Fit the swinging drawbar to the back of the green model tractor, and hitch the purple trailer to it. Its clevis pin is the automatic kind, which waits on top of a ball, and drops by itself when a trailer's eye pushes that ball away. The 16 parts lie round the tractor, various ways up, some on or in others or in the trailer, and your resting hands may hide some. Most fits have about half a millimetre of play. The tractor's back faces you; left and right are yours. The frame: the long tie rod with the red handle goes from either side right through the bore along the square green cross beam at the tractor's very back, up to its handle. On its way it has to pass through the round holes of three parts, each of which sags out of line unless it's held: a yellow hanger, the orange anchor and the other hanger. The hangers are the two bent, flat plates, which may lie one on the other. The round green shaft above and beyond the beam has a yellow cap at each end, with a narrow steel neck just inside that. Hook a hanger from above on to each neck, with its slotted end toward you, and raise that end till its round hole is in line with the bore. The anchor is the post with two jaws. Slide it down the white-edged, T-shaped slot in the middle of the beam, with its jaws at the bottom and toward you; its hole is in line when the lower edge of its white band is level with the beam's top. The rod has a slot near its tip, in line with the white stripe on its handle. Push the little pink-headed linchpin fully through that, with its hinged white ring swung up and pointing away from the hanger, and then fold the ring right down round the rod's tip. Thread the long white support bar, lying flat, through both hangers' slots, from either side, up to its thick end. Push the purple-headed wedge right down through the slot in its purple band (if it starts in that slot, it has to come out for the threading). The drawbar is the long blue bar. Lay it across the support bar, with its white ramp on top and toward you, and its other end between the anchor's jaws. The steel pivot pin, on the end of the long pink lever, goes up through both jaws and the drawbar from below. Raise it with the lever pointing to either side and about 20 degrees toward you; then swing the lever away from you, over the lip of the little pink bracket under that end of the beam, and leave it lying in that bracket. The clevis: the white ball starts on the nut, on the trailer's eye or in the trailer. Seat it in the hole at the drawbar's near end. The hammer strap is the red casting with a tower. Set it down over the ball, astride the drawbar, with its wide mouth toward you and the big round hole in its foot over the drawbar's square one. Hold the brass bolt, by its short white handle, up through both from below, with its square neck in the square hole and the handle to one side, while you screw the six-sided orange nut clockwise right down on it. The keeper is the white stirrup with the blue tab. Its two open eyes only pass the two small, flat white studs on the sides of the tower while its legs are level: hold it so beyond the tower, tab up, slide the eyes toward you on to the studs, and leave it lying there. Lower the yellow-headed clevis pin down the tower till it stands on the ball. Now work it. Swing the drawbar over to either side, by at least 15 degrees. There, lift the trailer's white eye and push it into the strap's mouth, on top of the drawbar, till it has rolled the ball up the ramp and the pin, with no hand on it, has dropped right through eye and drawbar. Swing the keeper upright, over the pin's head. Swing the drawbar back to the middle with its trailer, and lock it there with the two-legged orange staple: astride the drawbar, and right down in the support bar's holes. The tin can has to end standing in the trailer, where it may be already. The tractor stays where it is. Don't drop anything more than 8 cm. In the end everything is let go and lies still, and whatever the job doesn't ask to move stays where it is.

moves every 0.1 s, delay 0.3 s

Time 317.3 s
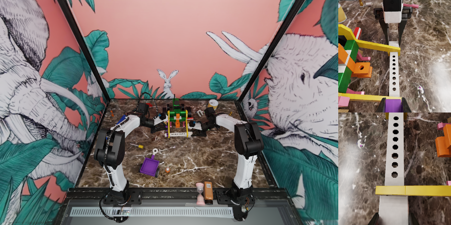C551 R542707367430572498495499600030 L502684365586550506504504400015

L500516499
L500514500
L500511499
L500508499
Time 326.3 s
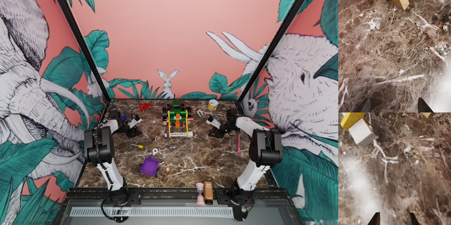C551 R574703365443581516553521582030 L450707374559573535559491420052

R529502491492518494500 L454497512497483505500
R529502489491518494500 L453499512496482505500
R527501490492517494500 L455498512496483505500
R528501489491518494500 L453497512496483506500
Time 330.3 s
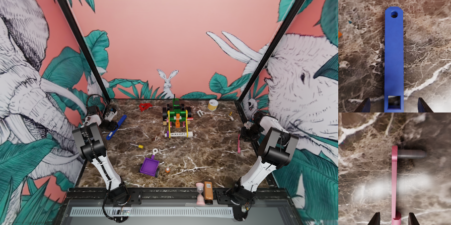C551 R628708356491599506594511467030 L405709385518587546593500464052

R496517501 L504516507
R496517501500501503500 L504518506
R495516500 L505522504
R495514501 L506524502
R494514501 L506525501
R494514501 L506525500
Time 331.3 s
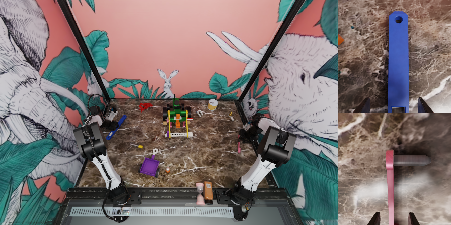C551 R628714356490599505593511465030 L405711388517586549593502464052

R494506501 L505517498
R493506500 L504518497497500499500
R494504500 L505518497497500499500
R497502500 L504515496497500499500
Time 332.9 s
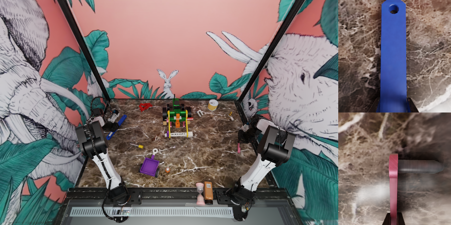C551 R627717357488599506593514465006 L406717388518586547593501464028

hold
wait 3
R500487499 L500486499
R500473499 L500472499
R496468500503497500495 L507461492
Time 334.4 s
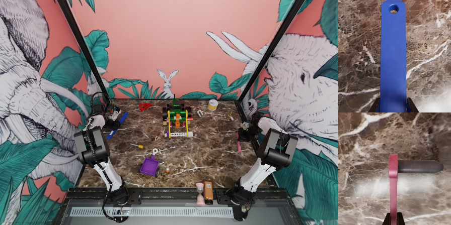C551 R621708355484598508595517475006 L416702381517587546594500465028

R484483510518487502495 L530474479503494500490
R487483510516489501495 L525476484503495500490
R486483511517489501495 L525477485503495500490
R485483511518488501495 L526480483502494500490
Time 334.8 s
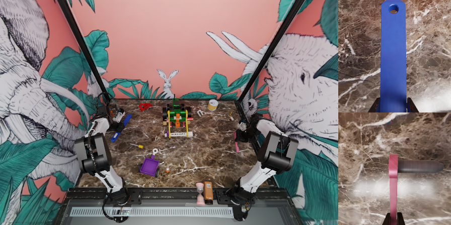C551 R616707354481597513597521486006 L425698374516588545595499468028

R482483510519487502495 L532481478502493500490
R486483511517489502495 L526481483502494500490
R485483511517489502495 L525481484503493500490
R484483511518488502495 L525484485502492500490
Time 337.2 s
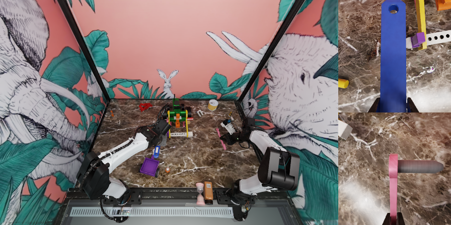C551 R588698355450578538580524556006 L491688346505588546599500488028

R479479507520486504495 L534500505505490500490
R482480506518488504495 L528500503504492500490
R482479506519488504495 L526502504504492500490
R482478506519488504495 L525504507505491500490
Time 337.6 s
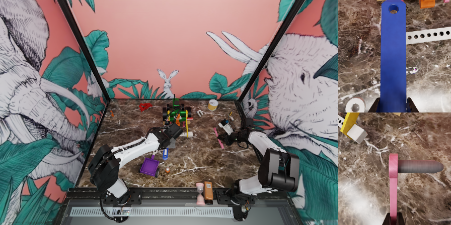C551 R583697355444573539573521565006 L502691344503588547600500493028

R480478505519488504495 L528506508505491500490
R482478506519488504495 L526506506505493500490
R484479505518489504495 L517505509505494500490
R485480505517490504495 L509504513505494500490
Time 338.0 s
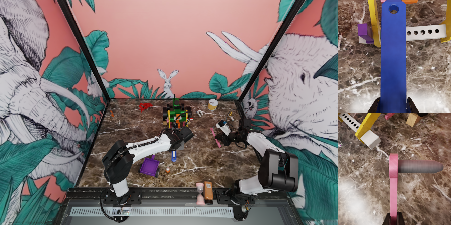C551 R578696356438568539565517574006 L513695343501588547600500498028

R486481504516491504495 L505503516505495500490
R488482504515492504495 L505502516505496499490
R490482504514493504495 L504500515505497499490
R490482504513494503495 L505498514505497499490
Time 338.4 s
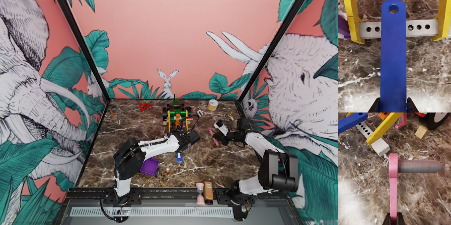C551 R574694356434564539558512581006 L519700343498589546600501502028

R490483503512494503495 L504498515505497499490
R491483503512494503495 L504498515505497499490
R492484503512494503495 L503499515505497499490
R493484503511495503495 L502496514505498499490
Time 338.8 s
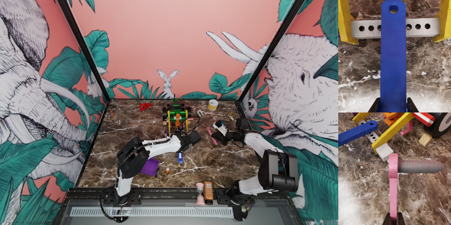C551 R572693356431561538554509584006 L521703344498589546600501503028

R494485503510496503495 L500495512505498500490
R495486503510497503495 L498495511504498500490
R496486503509498503495 L498495510504498501490
R496486503509498503495 L498495510504498501490
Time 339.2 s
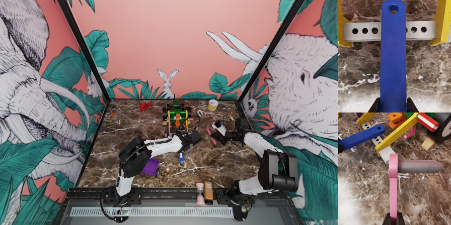C551 R571692356430560538551506586006 L522704346498588548600500503028

R496486502509498503495 L497495510504498501490
R497487502508498503495 L498495509503498500490
R498490502506498502495 L498495507503498500490
R500494502503499501495 L500496505
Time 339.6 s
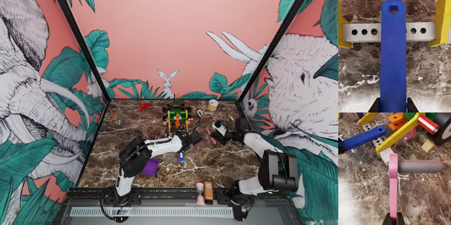C551 R570692357429559539551505586006 L522704346498588548600500504028

L501498502
hold
hold
hold
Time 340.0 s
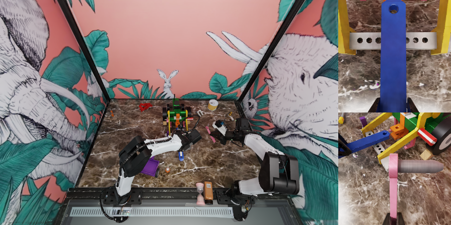C551 R569689357427555540549501587006 L522703348497586551600500505028

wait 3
L500502500
L500503502
L500505503
L499506504499500501490
L498505503
L498503502
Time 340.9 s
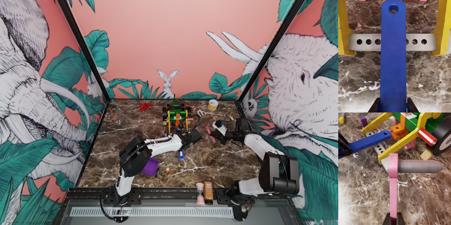C551 R569689357426554540548501587006 L522703349497586551600500506028

hold
hold
hold
hold
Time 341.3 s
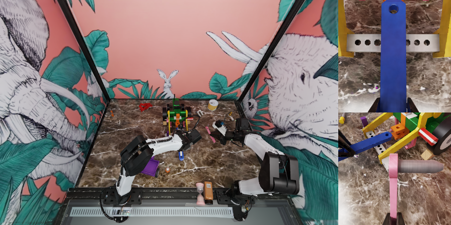C551 R569689357426555540548501587006 L522705349496586551600501506028

hold
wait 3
L501500500
L500501501
L500501501
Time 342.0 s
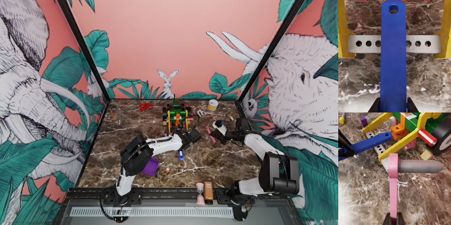C551 R569689357426555540548501587006 L522705350496586551600501506028

L501501500
hold
hold
hold
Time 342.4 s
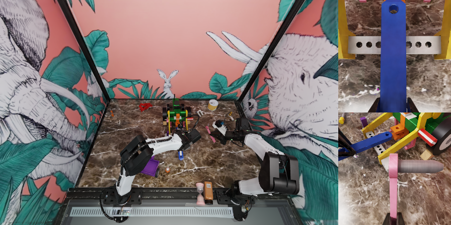C551 R569689357426555540548501587006 L521705350496586551600502506028

L501500502
L501500506
L501501505
L500501507
L499502507
L499501506
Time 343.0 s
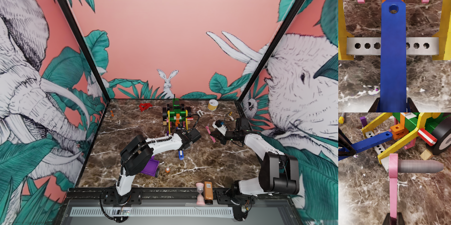C551 R569689357427555540549501587006 L522705351496586550600501506028

L499501504
hold
hold
hold
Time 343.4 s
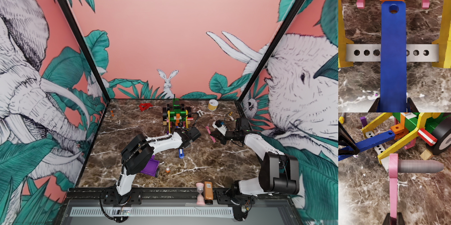C551 R569689357427555540549501587006 L522705353496586550600501506028

hold
hold
hold
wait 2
L499500504
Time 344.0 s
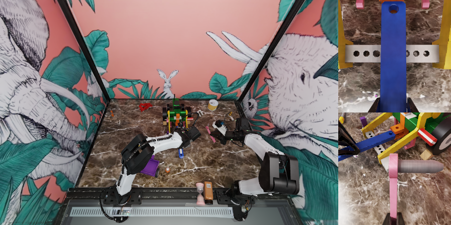C551 R569689357427555540549501587006 L522705353496586550600501506028

L499500507
L499500510
L499501510
L499501507
L500501507
L500501507
L500501507
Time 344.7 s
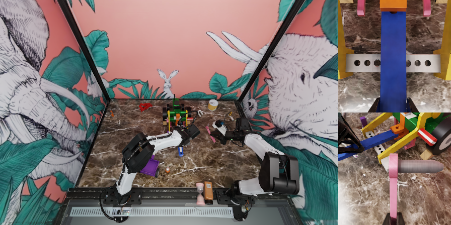C551 R569689357427555540549501587006 L521705356496586550600501506028

L500501504
hold
hold
hold
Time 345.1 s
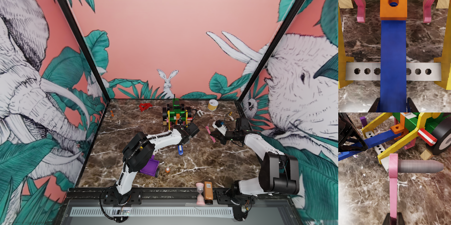C551 R569689357427555540549501587006 L521705359496586550600501506028

L501501499500500500514
L501501499500500500512
L501501499500500500511
hold
hold
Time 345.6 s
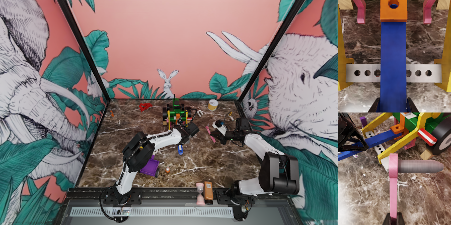C551 R569689357427555540549501587006 L521705359496586550600501506034

hold
L501491494
L501482488
L497469485500502501500
L493457482501503502500
L491455485502503502500
L487448488504506503500
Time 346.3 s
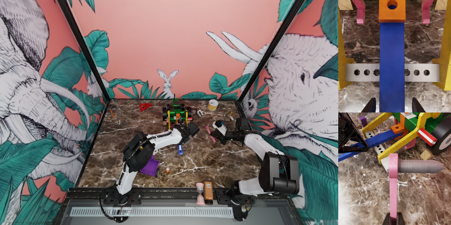C551 R569689357427555540549501587006 L522704358496586550600502505039

L483447490505510506500
L480448489505513509500
R495499499494504501495 L479445490506516511500
R490498497488508502495 L479444489507518512500
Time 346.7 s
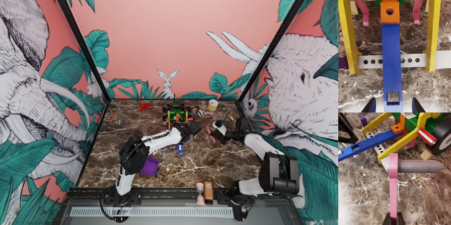C551 R569689357427555540549501587006 L521694355497586551600502501039

R491498497488509502495 L481454490507516511500
R487496495484512503495 L480454489507517513500
R487496495481514503495 L480454489508519515500
R484497494477516504495 L479450488509521517500
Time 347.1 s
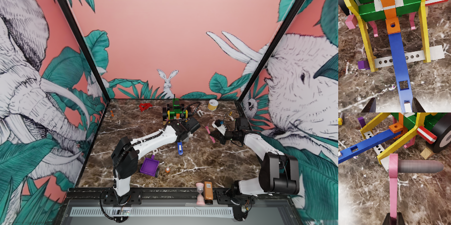C551 R568689357428556540551506586006 L518680353499584555599510487039

R484497494476518504495 L478448487510522517500
R485498493475519504495 L478448487510522517500
R485498493474519504495 L478452488510522518500
R485497494474519504495 L479456488510522519500
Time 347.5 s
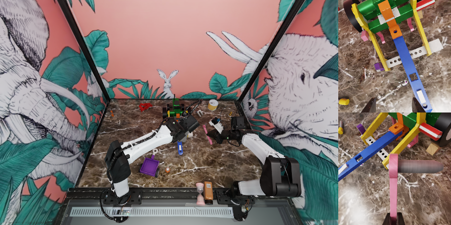C551 R563687355430561538560521578006 L514669350500581559592523469039

R485497494474519504495 L480459488511522520500
R485499493474520504495 L481462487511521520500
R485502492473520503495 L482463488511521519500
R485503492473519503495 L483464489511520519500
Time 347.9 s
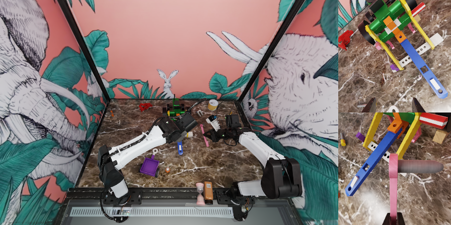C551 R557685354433566534569539561006 L511657347502576565579539452039

R485504493473519503495 L484466489512520519500
R485504493473519503495 L485469489512520519500
R485504492473519503495 L485472488512519519500
R484503492473519503495 L486477489512518520500
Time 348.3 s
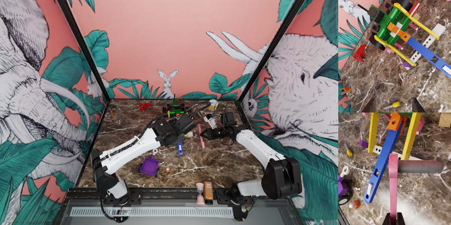C551 R552683352435571528575553538006 L508649344503570571558556441039

R484503492473519503495 L487482489512518521500
R484503493473519502495 L489486490512517521500
R484504493473518502495 L491488490512517521500
R484503492473518502495 L493489491513516520500
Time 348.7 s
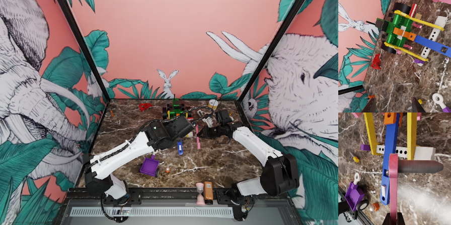C551 R546682350436574521577563512006 L506642341507564576534571438039

R484503491473518502495 L494490491513516519500
R484503491473518503495 L494493491513515519500
R483502491473518503495 L495494491514515519500
R482502491473517504495 L497497491514515519500
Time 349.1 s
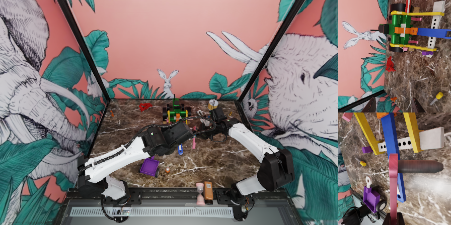C551 R541681348437576514574565484006 L505641337508559580505580441039

R480501490473517504495 L498500492514514519500
R480500490473517504495 L500503492514513519500
R480500489473517504495 L501505492514513518500
R480500489472517504495 L503509492514512518500
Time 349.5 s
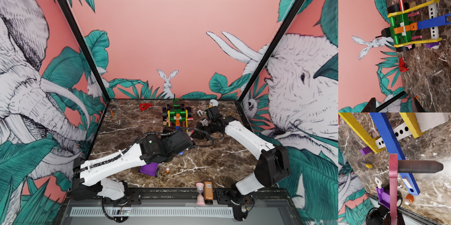C551 R536680347436576507568560458006 L505642334510553584477584450039

R480500490472516504495 L503510492515512518500
R479500490472516504495 L505515492515511518500
R480500490473516504495 L506517493514510517500
R485501491479512503495 L504509496511507511500
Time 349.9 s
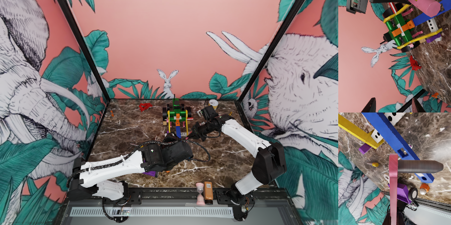C551 R530679345433574500557550435006 L507648331512547588452580464039

R488501494483509502495 L504506498510504506500
R489501496487507502495 L503505499508503503500
R490502497489506502495 L503509498507502503500
R491503496491505501495 L502509498506502502500
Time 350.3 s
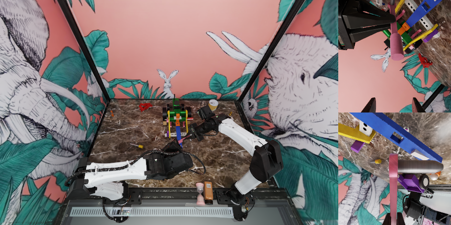C551 R525678342430571493545536418006 L509656328514541590433571479039

R492503497492504501495 L502507498505501501500
R492504497493503501495 L502507499504501501500
R493504497494502501495 L502506499504500501500
R493504497494502501495 L501507498504500501500
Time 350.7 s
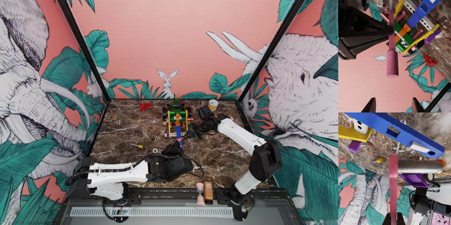C551 R524677342429570492539529413006 L511660328515537592428568485039

R493504497494502501495 L500508498504501502500
R493504497495501501495 L499507498503500501500
R494505498496500501495 L499504499
R495506498497500500495
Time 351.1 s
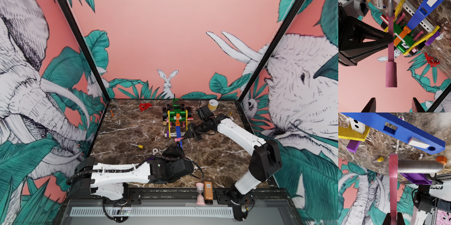C551 R523677342428569491536526410006 L512662327516535592426566487039

R495506498 L497500499
R496505498 L497499500
R497505499 L496499500
R498504499 L497499500
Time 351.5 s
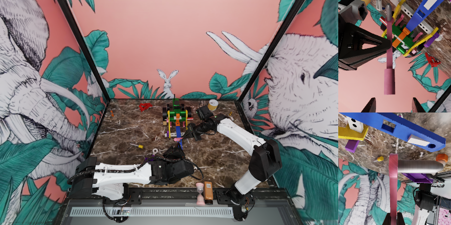C551 R522677342428568491535524409006 L513664327516535592425565488039

R499502499 L497498499
L498497499
L498497500
L498498500
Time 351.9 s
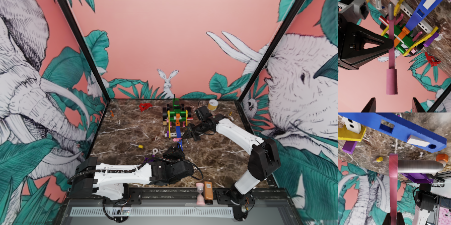C551 R521678341428568490535523409006 L512664327515534593425565489039

hold
hold
hold
hold
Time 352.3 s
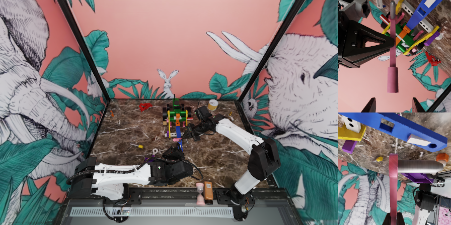C551 R521678341428568489535523409006 L512663327516533593426566489039

L501503508
L503504514
L504505517
L506505515500502500500
L508506511
L509506509499503501500
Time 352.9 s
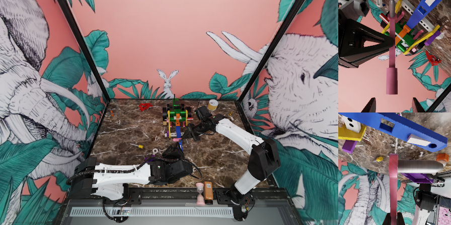C551 R521678341428568489535523409006 L511664329515532593426567489039

L509505510
L508507510
L508508511
L508509510499503501500
